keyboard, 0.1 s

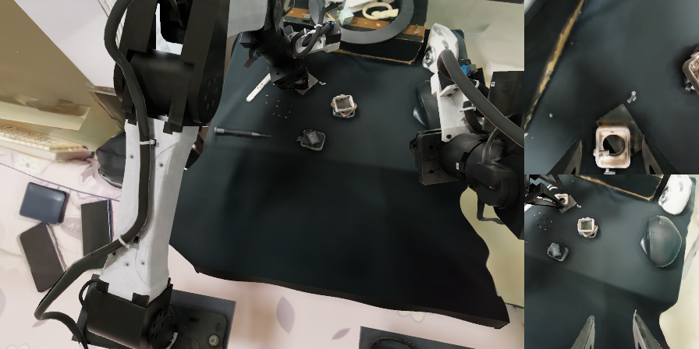R 198 515 228, -11 82 57, 99 4 14, 33. L 19 656 462, 41 91 9, 18 1 -98, 53. Camera 681, -8 94 34, 100 9 0

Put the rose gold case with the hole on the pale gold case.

L> f1
